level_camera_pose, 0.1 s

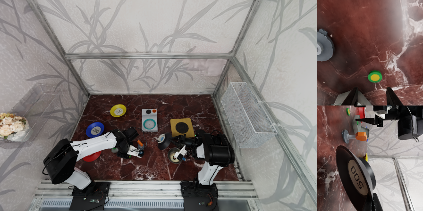R 71 802 367, -97 7 25, -7 -100 4, 3. L -205 863 300, 0 100 2, -25 2 -97, 38. Camera 905, -1 78 63, 100 1 0
R518701342403507525493400504003 L449716325500600502475502403038

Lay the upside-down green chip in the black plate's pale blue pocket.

R518701342403507525493400504000 L448720324499600501474500403038
